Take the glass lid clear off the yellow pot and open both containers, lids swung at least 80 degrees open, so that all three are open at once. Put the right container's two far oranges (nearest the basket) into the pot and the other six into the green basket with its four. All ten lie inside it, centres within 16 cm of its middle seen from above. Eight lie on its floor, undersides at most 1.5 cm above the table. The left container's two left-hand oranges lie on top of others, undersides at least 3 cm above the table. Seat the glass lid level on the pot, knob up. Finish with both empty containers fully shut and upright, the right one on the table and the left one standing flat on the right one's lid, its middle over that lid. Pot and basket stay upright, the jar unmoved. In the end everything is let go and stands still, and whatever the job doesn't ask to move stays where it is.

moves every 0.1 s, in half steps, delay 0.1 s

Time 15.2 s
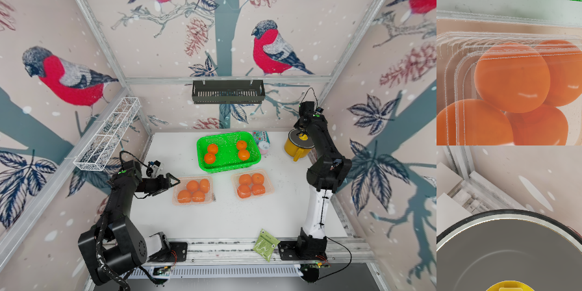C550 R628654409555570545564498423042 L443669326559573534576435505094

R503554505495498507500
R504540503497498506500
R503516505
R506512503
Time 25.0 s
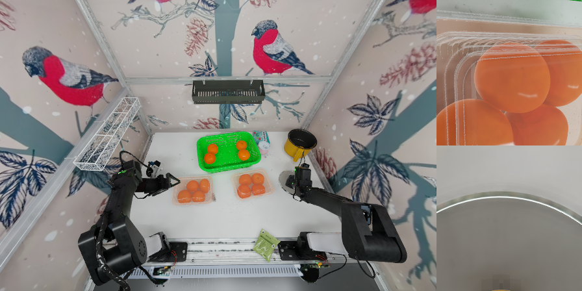C550 R608696348533573559588500452017 L443669326559573534576435505093

R503508505500502498539
R504508503500504498539
R504508501498504498524
R506500503
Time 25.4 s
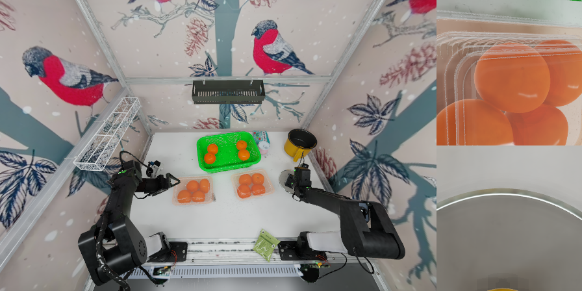C550 R607697348533574558588499452055 L443669326559573534576435505093

R507492509505504497500
R507492509505504497500
R507492507505504497500
R507492509505504497500
R502470498505504497500
R495448489505504497500
R483422479504502499500
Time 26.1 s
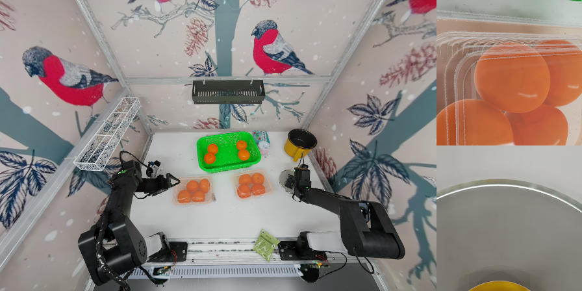C550 R607696346532575558588499453055 L443669326559573534576435505093

R475402476506502499500
R448406479501498504500
R424414479497494508500
R394430477490486515508
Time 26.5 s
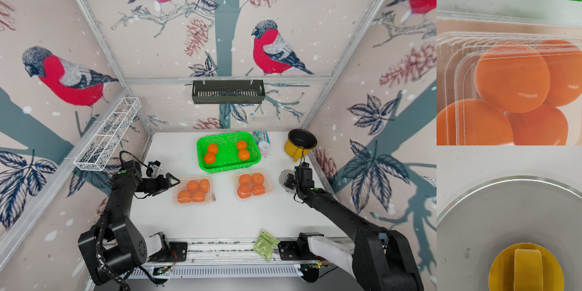C550 R596683343524575561592503460055 L443669326559573534576435505093

R376440475487482520508
R366444477488482527511
R357446480490480531507
R353450485489480533511
